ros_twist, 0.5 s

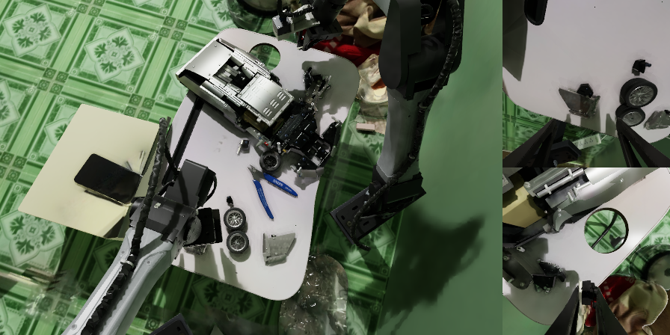R 399 -365 57, 4 32 -95, 98 -18 -2, 22. L 164 78 60, 0 0 -100, -42 -91 0, 80. Camera 59 5 799, 20 -13 -97, -54 -84 0

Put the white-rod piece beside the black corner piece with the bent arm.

right_twist: {linear: {x: 0.000, y: -0.002, z: -0.011}, angular: {x: 0.00, y: 0.00, z: -0.01}}
right_gripper: {position: 0.000}
left_twist: {linear: {x: 0.000, y: 0.001, z: 0.000}, angular: {x: 0.01, y: 0.00, z: 0.00}}
left_gripper: {position: 0.081}
